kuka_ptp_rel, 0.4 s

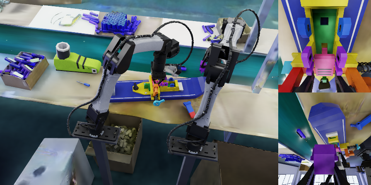R joints -14 111 107 -89 -28 81, 358 -227 183, 6 48 -88, -99 11 -1, 34. L joints -38 118 97 -72 -3 37, 304 -10 77, -1 7 -100, -97 -24 -1, 41. Camera -579 -89 970, 66 12 -74, 19 -98 0

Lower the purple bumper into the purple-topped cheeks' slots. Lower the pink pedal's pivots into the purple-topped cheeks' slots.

R: GRIP(0.0)
L: PTP_REL {A1 1.41, A2 -0.40, A3 5.00, A4 -5.77, A5 2.79, A6 -1.82}
L: GRIP(40.9)
